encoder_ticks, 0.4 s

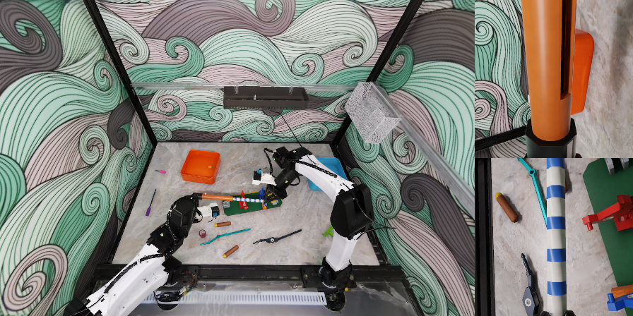R joints 26 107 92 -79 -38 -55, 255 -66 162, -31 53 -79, 91 -6 -40, 12. L joints -29 38 19 -9 -23 78, 263 230 159, 91 -6 -41, -41 3 -91, 26. Camera -135 54 887, 65 0 -76, 1 -100 1
2343,3268,3091,1149,1613,1417,12,1719,2477,2268,1944,1786,2941,26

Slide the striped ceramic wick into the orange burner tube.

2362,3278,3104,1161,1613,1441,8,1723,2478,2268,1944,1790,2941,0
